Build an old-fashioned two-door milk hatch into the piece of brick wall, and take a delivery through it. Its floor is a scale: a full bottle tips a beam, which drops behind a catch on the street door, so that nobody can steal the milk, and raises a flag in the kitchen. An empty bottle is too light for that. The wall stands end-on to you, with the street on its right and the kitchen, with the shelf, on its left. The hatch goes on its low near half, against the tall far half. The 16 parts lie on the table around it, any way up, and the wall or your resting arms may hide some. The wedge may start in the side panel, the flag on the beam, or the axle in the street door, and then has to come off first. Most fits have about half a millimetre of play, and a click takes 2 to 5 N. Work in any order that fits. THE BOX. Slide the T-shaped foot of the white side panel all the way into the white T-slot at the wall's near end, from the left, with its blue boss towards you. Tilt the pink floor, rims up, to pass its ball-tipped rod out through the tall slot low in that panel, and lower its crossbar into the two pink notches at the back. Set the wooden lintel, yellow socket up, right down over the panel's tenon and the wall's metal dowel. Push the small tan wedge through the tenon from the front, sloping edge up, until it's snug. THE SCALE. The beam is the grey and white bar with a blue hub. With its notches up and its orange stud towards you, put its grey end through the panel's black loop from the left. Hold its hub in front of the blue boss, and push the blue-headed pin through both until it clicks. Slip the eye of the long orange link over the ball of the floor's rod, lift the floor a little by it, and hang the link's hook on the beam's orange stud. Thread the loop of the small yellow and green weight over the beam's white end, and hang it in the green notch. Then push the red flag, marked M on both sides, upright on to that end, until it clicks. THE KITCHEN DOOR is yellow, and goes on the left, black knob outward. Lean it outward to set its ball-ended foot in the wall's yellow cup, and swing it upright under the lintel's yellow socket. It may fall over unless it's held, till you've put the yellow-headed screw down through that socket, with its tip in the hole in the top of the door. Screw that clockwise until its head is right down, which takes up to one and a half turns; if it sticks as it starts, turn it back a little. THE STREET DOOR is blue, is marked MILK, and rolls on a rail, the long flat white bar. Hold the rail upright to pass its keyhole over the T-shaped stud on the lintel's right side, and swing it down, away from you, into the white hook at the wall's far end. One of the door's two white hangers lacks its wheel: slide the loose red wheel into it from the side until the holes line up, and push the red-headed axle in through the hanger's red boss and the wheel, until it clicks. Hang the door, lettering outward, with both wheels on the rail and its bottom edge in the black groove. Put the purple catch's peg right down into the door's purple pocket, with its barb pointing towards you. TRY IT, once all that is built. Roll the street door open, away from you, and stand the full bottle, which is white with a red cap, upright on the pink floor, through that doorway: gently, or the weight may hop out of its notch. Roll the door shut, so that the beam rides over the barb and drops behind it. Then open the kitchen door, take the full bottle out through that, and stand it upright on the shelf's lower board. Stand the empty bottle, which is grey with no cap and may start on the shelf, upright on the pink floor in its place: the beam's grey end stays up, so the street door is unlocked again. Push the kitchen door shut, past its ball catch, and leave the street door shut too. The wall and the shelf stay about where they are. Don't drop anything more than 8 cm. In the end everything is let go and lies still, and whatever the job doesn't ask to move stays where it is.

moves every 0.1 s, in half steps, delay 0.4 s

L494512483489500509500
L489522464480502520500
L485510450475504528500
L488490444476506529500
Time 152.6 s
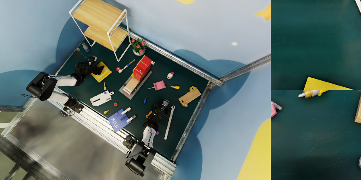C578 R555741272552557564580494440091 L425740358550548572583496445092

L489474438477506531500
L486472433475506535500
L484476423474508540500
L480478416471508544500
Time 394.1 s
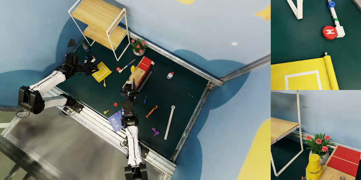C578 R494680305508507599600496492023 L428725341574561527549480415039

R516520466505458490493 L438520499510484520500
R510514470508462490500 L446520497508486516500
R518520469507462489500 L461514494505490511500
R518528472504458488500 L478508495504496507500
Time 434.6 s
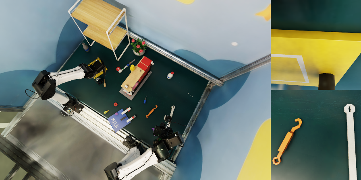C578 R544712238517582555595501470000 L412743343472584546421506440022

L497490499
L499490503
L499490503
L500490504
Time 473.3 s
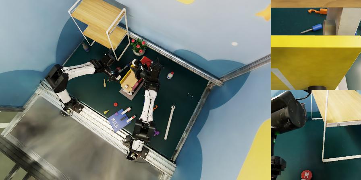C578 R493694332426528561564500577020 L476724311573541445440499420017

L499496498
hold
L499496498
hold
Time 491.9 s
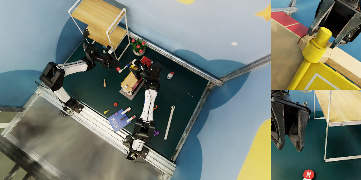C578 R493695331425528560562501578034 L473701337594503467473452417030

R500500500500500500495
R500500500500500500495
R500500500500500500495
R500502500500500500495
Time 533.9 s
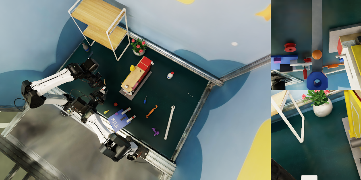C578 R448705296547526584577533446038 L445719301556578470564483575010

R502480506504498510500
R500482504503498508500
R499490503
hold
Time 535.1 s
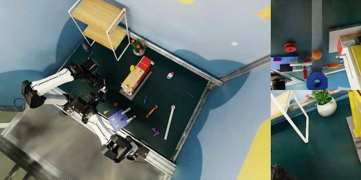C578 R448703297544527585577538448034 L445719301556578470564483575010

R499502498499500498488
R499502498499500498488
hold
hold
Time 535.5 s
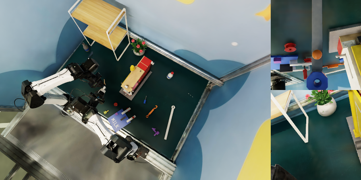C578 R448703297544527585577537448012 L445719301556578470564483575010

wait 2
R504494495
R506488491498502497490
R509482487
R512474485
R514466484
R514458481
R513444480504502500490 L499502506
R514432477508502502490 L497504507
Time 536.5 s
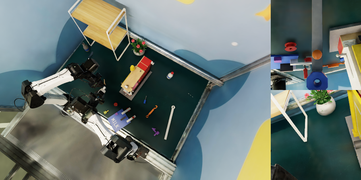C578 R448703297544529585577536448012 L445719301556577470564483575010

R513438480508502502490 L498506508
R514444481510504501490 L498508511
R515446486512504500490 L497510514505496504491
R513446487513504501490 L495510515505496504491
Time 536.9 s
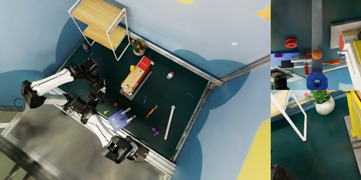C578 R448701296544530585577535447012 L445718300557576468564483575010

R513448487513504501490 L495512515505496504491
R513448487513504501490 L495512515505496504491
R513448487512506500490 L495512515505496504491
R515448486512506500490 L495512515505496504491
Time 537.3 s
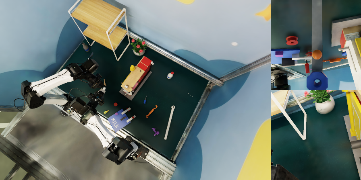C578 R448700295543532584578534447012 L445717299557575467565483574010

R509444487514504503490 L496518517504496507491
R504440491516504506490 L496524517505494511491
R500436493520502509490 L496524517505494511491
R496432493521500510490 L497524518504494510491
R500436493522500512490 L497524518504496510491
R504438491522498512490 L497524518505496511491
R507442489517502513490 L497524518505496511491
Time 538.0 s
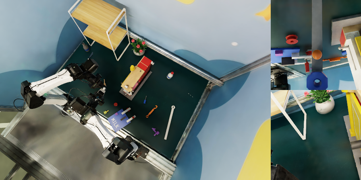C578 R448700295543532584578534447012 L446717299558575467565483574010

R510444486514504510490 L497524518505496508491
R510442489511506510490 L498524520505496508491
R508440490510508508490 L498524520505496508491
R503438493513506506490 L497524521506496510491
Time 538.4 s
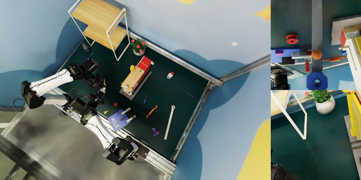C578 R448700295542532585578534448012 L445717299558575467564484575009

R498436497517506501490 L497526525509494511491
R497440499520504502490 L497530528512494511491
R499440498522506500490 L497532528512494511491
R499440498525506498490 L495532529512494511491
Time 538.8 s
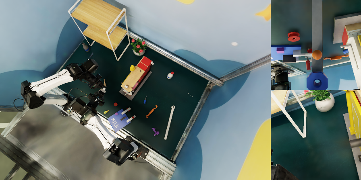C578 R448699294542534584578534447012 L445717298558574465565485575009

R498444497526508500490 L495532529512494511491
R498446497528512503490 L497532528512494511491
R501446497527510504490 L495532529512494511491
R502446499525506506490 L495532529512494511491
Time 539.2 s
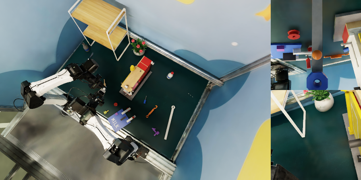C578 R449699294542535584578533447012 L446716297558573464565485575009

R502446499522506505490 L495532529512494511491
R502446499523506507490 L497532528512494511491
R502446499523506507490 L496532527512494511491
R502446499523506507490 L496532527512494511491
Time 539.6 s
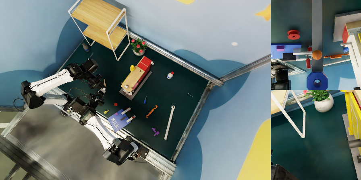C578 R449699294542534584578533447012 L446716297558573464565485575009

R502446499523506507490 L496532527512494511491
R502446499523506507490 L496532527512494511491
R502448499523506507490 L494532528510494512491
R501450497521504508490 L493534526510494512491
R501452497519504507490 L492536524509494514491
R501458497516504506490 L492540524507494515491
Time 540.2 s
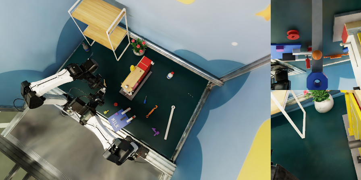C578 R449699294543534584578533447012 L446716298558573465565485575009

R502462499514504508490 L490544525506494517491
R500466500513504509490 L489548524507494519491
R499470498511504507490 L487552525506494520491
R499472498510502508490 L486554523506494520491
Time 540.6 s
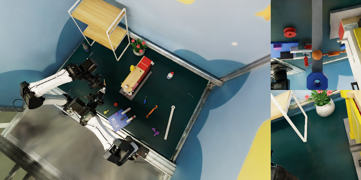C578 R449697294543531585578534448012 L447714298560572466564482574009

R497472499510502508490 L486554523506494520491
R497474499510502508490 L486556523507494522491
R497474499510502508490 L484556524507494522491
R497476499509502506490 L484556524507494522491
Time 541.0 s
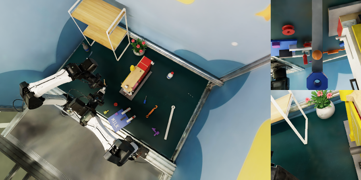C578 R449696294544529585578535448012 L447713298561571466564481574009

R497476499509502506490 L484558524507494522491
R497478499509502506490 L484558524507492522491
R497478499509502506490 L484558524507492522491
R498478501509502506490 L484560524507492522491
R498480501507502507490 L484560524508492523491
R498480501507502507490 L484562524506492525491
R498480501507502507490 L484562524506492525491
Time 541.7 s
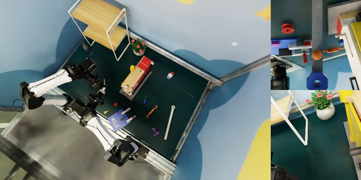C578 R449695294544529585578535448012 L447712298562571466564480574009

R497484499506502506490 L484562524506492525491
R494488499503502505490 L483562525506492525491
R494490499 L483562525506492525491
R496490500501504502490 L483562525506492525491
R494494502 L483562525506492525491
R495496503499504498490 L484564527508492523491
R496502505 L482568528507492526491
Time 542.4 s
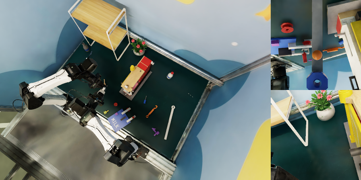C578 R449695294544528585577537448012 L447712298562570466564480574009

R498506508498506497490 L482568528508492528491
R496508509498506497490 L480570529508492528491
R496510509497508495490 L480572529508492528491
R495514510497508495490 L479574530508490528491
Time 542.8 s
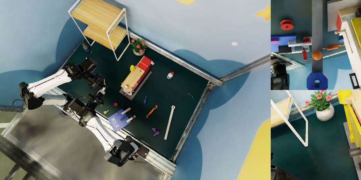C578 R449694293545529585576537447012 L448711297563569465564480574009

R495514510497508495490 L479574530509490530491
R495514510496506493490 L479574530509490530491
R495514510497506492490 L479574530509490530491
R495514510497506492490 L479576530509490530491
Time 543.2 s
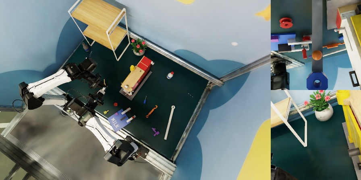C578 R450693293546529584576537446012 L448710297563569464564479574009

R495516510498506494490 L479576530509490530491
R495516508498504497490 L479576527508492531491
R496516505 L480574525507492529491
R497514502494502499490 L481574522507492529491
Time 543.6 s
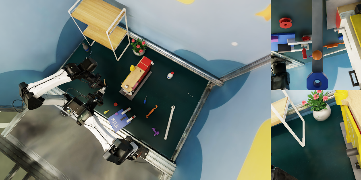C578 R450693293548530583575535444012 L448710297564569465564479574009

R497512502492500498490 L480572520507492529491
R496512500492500498490 L481572519505492527491
R494520499489498498490 L484562512502496525491
R506564494470496486490 L497522502500500507491
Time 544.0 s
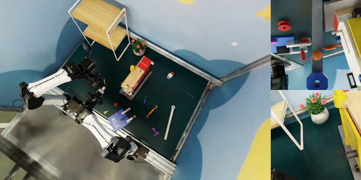C578 R449693294550528582574534442012 L448711298564569466564478574009

R511578495462494481490 L509486499501502494491
R510580496462494481490 L511478495499504491491
R510580496462494481490 L511478495498502489491
R510582496462494481490 L510478496498502489491
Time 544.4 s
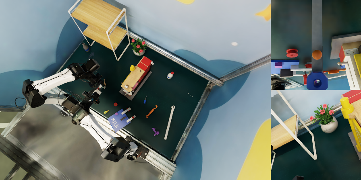C578 R447684295551520583570546446012 L444723302552580471563487577010

R508584497461492480490 L510478496499502491491
R508584497461492480490 L508482497500502493491
R508580497462492481490 L506486498501502494491
R506572494464492485490 L502494499
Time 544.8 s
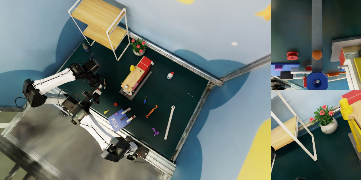C578 R447683295552520583569547445012 L444723302552581471563487577010

R503556493470494490490
R504534495481496496490
R503518498488496500490
R502506499
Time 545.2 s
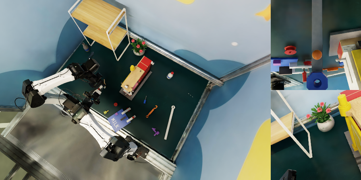C578 R447688295552523582572540443012 L445720302554579471563485576010

hold
R498488501503500505490
R498484501505500504490
R498484501505502504490
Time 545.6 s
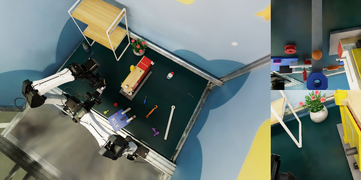C578 R447695294552529580575530441012 L445720301555578471563485576010

R500484500505502504490
R500484500505502504490
R500486500505500504490
R500488500
R500490500
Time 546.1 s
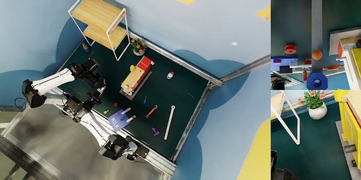C578 R447696294551531580576528441012 L445720302555578471563484576010

R500492500
R500494500
hold
hold
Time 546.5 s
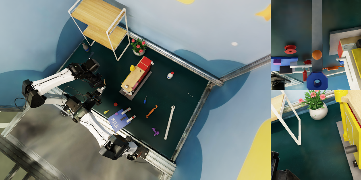C578 R447695294551531580575530441012 L445720302555578471563484576010

hold
hold
hold
R480506491492486495490
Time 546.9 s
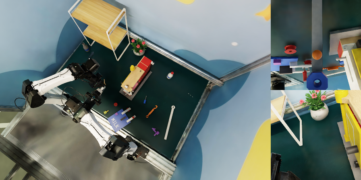C578 R447694294550531581575531442012 L445720302555578471563484576010

R458508482487470494490
R445520469481456493490
R429532460475446494490
R435558461475448494490
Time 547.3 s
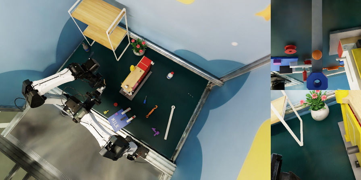C578 R447694294550530581575532442012 L445720302555578471563484576010

R444580467475452494490
R457582477478462495490
R463586479481466496490
R466584479482468497490
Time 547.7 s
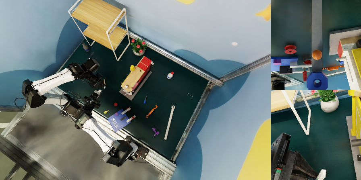C578 R443695290539534586583527451012 L445720302555578471563484576010

R470590474482468497490
R472594478482466497490
R471596480482464497490
R470592483481462496490
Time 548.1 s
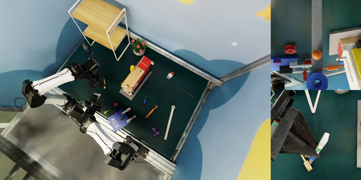C578 R440706285526542587592518464012 L445720302555578471563484576010

R479586501481460496490
R491584520482460495490
R497576525485464495490
R504568528488472496490
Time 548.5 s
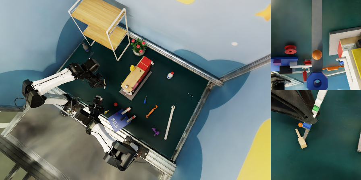C578 R439722280516550585597509476012 L445720302555578471563484576010

R499562524489478498490
R500564519489482498490
R504562514489486498490
R501554509489488498490
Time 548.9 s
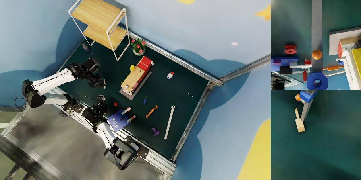C578 R442732281507556583599504489012 L445720302555578471563484576010

R497550502492490498490
R494548499492492498490
R497550495492494498490
R498552494492496498490
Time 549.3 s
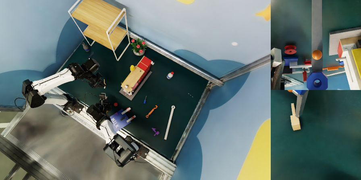C578 R445738285504558581600502494012 L445720302555578471563484576010

R498550494492496498490
R501550494492496498490
R500546496492498498490
R500540496493498500490
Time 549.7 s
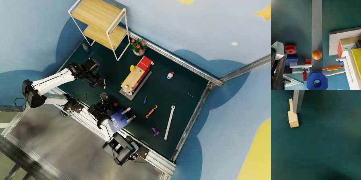C578 R445740285503559581600501495012 L445720302555578471563484576010

R498536497493498500490
R498530497494496502490
R498530497494496502490
R497530495494496502490
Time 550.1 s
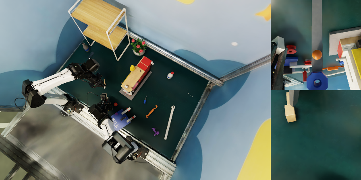C578 R445743285504560580600500495012 L445720302555578471563484576010

R497532495493496500490
R497528495493496500490
R498520497
R499508498
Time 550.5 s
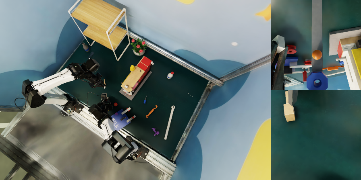C578 R446744285504560580600500495012 L445720302555578471563484576010

hold
hold
hold
R502504499
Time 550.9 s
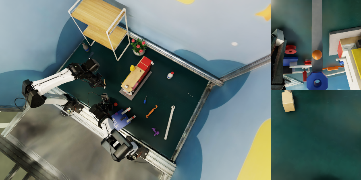C578 R445748284503562578600500496012 L445720302555578471563484576010

R502508499
R502512499
R502514499
R503516498
R505516497
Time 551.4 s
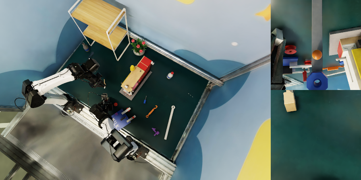C578 R445748284502562578600501496012 L445720302555578471563484576010

R506516494
R507516493497502495490
R507516493497502495490
R507516493496500493490
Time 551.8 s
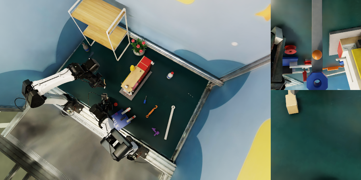C578 R444748285501561579600502496012 L445720302555578471563484576010

R500500500500500500490
hold
hold
hold
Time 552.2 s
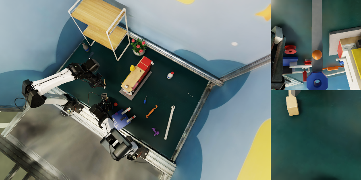C578 R444748285501560580600503496013 L445720302555578471563484576010

R500500500500500500514
hold
R500500500500500500519
R498494501501500502507
R496488505
R496488505
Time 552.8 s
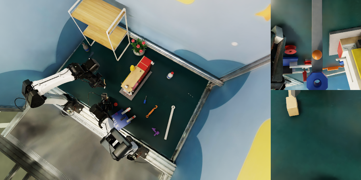C578 R444748285502560580600502496019 L445720302555578471563484576010

R496488505
R496488505
R496488505
R496488505
